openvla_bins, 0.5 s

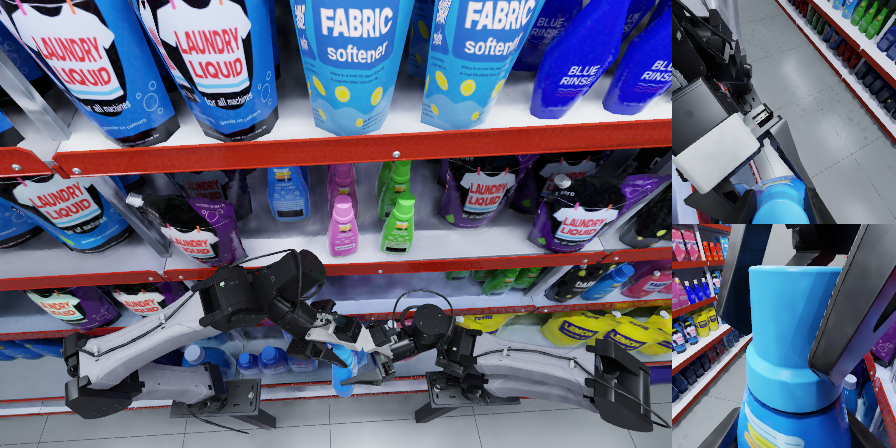R 11 270 697, -95 28 -13, -31 -78 55, 60. L 15 227 636, 71 63 32, -40 73 -55, 33. Camera 969, -3 -54 -84

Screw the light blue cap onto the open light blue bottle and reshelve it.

128 129 126 127 126 127 55 128 128 128 128 128 128 137
